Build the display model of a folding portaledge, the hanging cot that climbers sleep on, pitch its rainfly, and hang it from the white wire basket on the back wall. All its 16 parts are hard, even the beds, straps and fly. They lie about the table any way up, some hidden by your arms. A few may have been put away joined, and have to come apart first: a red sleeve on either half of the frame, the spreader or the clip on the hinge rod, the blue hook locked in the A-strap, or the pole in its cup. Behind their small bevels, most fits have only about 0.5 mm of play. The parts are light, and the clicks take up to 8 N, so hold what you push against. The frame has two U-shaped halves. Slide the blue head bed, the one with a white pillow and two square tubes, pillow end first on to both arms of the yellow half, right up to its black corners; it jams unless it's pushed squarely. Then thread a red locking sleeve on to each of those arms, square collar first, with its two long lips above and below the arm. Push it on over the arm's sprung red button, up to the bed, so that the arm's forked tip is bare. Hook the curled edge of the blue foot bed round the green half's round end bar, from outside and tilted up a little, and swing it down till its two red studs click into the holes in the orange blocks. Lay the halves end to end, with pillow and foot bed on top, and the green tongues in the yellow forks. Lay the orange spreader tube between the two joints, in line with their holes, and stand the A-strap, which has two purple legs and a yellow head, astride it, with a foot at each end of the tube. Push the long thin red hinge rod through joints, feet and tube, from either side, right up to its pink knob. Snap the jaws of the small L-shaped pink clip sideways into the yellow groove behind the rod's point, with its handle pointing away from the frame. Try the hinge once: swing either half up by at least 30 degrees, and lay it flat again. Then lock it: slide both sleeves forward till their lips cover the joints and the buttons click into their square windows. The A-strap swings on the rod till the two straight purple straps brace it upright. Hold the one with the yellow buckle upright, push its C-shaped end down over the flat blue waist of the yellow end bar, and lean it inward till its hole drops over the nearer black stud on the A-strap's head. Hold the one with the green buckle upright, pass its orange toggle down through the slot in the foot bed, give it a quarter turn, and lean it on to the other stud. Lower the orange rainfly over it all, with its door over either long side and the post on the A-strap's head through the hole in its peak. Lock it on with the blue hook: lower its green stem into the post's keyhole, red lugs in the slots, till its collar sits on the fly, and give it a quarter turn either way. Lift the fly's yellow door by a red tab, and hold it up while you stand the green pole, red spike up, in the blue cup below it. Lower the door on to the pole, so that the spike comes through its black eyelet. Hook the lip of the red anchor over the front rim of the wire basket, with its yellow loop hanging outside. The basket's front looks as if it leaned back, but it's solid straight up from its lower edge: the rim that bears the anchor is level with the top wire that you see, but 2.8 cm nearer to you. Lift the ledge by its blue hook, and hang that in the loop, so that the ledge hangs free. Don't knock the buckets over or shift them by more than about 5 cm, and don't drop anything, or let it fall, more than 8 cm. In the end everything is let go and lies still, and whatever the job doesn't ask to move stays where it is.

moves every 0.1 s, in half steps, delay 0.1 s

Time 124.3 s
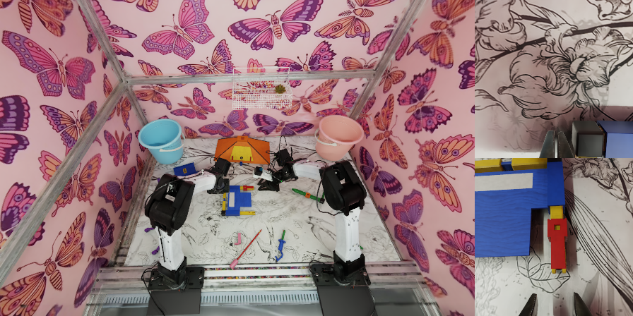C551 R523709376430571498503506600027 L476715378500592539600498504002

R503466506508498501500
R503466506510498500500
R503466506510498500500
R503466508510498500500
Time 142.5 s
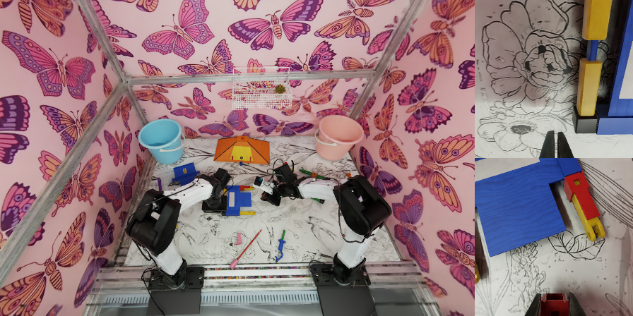C551 R525708361444580519533501594020 L475709345501600508600499500003

R488490421499464504500
R488492421497464505500
R489492429497468505500
R492494430497470505500
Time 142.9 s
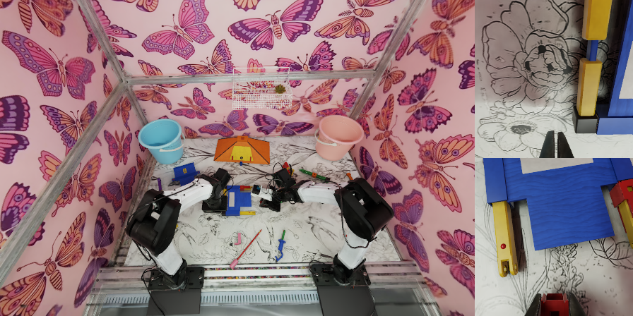C551 R522709352441580510518501598020 L475709345501600508600499500003

R492494432497472505500
R497492448497478505500
R497496462497484505500
R497500470497490505500
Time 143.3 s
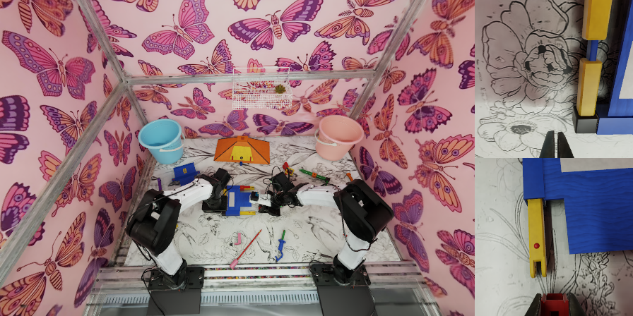C551 R521710347441580504508501600020 L475709345501600508600499500003

R495504472497492505500
R495508472497492505500
R494512477494494503500
R496518476494494503500
